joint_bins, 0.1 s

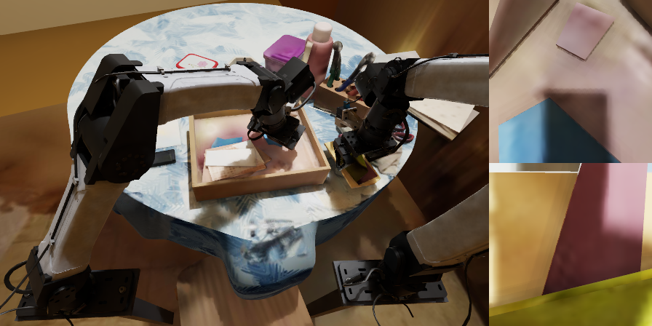R joints 3 91 58 -58 0 -11, 262 -296 55, 0 0 -100, 24 -97 0, 80. L joints -53 133 112 -44 -7 -16, 353 -115 56, 36 -25 -90, -58 -81 -1, 85. Camera -86 -1 547, 58 -4 -81, -4 -100 2

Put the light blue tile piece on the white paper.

128 128 128 128 128 128 107 128 128 129 127 128 128 214
